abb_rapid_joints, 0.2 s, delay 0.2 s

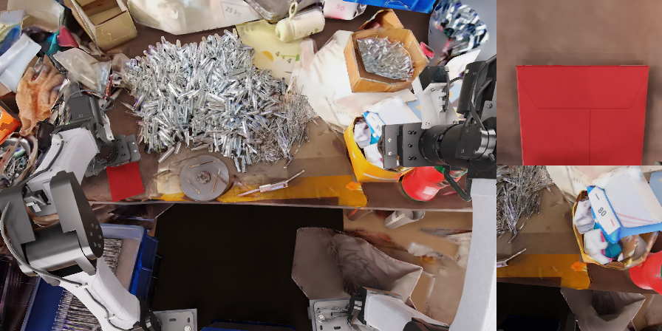R joints -14 77 99 -84 -5 -12, 278 -285 316, 47 -2 -88, -2 -100 2, 92. L joints 13 116 79 -39 0 -4, 416 331 28, 23 7 -97, 28 -96 0, 91. Camera 34 10 841, 39 -2 -92, -7 -100 0
T_ROB_R: MoveAbsJ [-14.0,76.8,99.3,-83.8,-4.8,-11.9], vmax, fine, tool0;
T_ROB_R: g_MoveTo 92.0;
T_ROB_L: MoveAbsJ [12.5,115.6,79.4,-39.2,-0.2,-3.9], vmax, fine, tool0;
T_ROB_L: g_MoveTo 90.8;

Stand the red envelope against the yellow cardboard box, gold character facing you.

T_ROB_L: MoveAbsJ [12.1,118.9,79.7,-39.6,-0.4,-4.4], vmax, fine, tool0;
T_ROB_L: g_MoveTo 91.8;
